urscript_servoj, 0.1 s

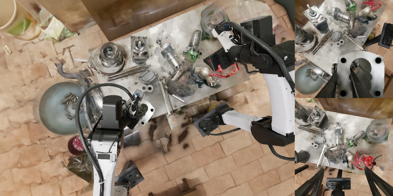R joints -13 77 99 -84 -6 -12, 279 -354 306, 48 0 -88, 1 -100 0, 92. L joints -37 96 100 -66 18 28, 288 30 250, 19 -51 -84, -93 -35 1, 26. Camera 216 14 894, 11 -8 -99, -56 -83 0
servoj([-0.2313, 1.3524, 1.7295, -1.4618, -0.1075, -0.2012]) # right
rq_move(0) # right
servoj([-0.6497, 1.6709, 1.7482, -1.1535, 0.3098, 0.4811]) # left
rq_move(182) # left

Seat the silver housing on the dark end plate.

servoj([-0.6500, 1.6737, 1.7437, -1.1489, 0.3105, 0.4803]) # left
rq_move(255) # left
